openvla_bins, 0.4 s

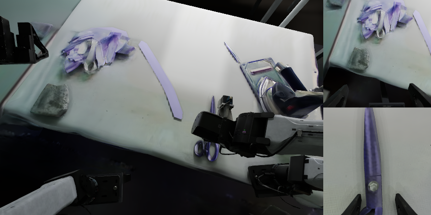R 188 79 564, 7 1 100, 98 19 -7, 53. L -287 -108 316, -7 -9 99, 100 -5 6, 95. Camera 564, 4 -36 -93

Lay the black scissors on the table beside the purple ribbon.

129 128 129 129 128 128 141 128 128 128 128 128 128 255
